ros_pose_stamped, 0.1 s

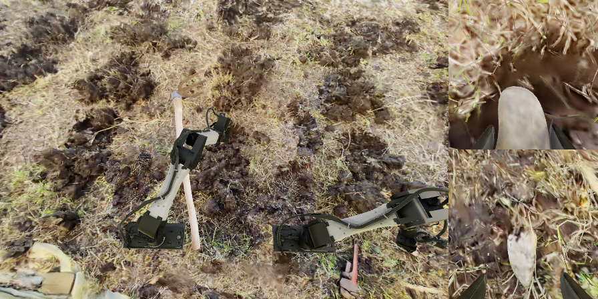R 21 -757 75, -36 -52 -78, -82 57 1, 67. L 566 54 37, 57 -6 -82, -12 -99 -1, 50. Camera -162 7 1170, 49 2 -87, 2 -100 -1
right_pose: {position: {x: 0.0215, y: -0.7568, z: 0.0749}, orientation: {x: 0.438, y: -0.834, z: 0.152, w: 0.298}}
right_gripper: {position: 0.0667}
left_pose: {position: {x: 0.5661, y: 0.0543, z: 0.0366}, orientation: {x: 0.952, y: -0.057, z: 0.300, w: 0.013}}
left_gripper: {position: 0.0496}

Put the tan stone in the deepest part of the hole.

right_pose: {position: {x: 0.0215, y: -0.7568, z: 0.0749}, orientation: {x: 0.439, y: -0.834, z: 0.153, w: 0.298}}
right_gripper: {position: 0.0657}
left_pose: {position: {x: 0.5815, y: 0.0550, z: 0.0464}, orientation: {x: 0.947, y: -0.053, z: 0.317, w: 0.016}}
left_gripper: {position: 0.0070}
